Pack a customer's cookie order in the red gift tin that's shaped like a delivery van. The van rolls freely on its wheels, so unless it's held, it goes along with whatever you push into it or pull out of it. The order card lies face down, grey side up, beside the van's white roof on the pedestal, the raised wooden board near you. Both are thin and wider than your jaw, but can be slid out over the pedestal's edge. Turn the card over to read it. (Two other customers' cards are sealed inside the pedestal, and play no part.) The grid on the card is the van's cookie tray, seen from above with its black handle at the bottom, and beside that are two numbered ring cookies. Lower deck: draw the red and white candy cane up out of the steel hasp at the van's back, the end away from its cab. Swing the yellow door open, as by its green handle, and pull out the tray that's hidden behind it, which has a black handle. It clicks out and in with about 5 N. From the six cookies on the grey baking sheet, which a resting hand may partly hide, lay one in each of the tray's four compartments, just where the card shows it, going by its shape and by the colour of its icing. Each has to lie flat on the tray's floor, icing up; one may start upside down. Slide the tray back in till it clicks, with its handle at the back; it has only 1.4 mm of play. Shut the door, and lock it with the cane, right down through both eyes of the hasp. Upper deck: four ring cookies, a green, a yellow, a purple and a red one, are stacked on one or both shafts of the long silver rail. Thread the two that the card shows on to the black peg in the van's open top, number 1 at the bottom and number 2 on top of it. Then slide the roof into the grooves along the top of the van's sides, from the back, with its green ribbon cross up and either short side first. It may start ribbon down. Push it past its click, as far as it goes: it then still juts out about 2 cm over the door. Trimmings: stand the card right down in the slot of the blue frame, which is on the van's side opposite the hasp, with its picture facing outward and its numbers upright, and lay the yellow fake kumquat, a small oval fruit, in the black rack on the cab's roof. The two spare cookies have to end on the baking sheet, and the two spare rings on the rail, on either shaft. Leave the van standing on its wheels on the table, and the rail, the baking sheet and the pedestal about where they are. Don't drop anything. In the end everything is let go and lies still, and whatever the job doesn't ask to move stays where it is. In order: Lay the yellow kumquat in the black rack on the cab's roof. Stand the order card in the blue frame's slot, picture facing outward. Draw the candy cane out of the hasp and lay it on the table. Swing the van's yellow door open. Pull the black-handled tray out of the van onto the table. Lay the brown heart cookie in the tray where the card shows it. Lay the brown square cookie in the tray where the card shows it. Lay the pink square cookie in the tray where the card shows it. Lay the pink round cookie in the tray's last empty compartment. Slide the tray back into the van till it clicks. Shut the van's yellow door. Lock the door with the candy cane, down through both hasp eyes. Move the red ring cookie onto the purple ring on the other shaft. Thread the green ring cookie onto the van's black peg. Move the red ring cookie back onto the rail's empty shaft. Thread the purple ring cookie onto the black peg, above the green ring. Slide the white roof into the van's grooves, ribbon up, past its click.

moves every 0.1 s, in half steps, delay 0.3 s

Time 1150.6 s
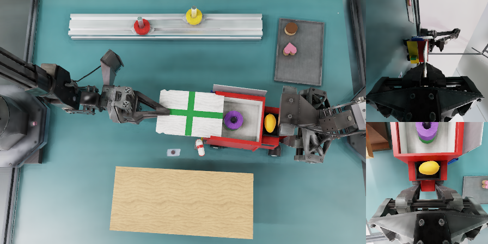C577 R547694288460591506515500599040 L484677296599502489502400498002

L523496498
L525498497
L530498498
L528496497
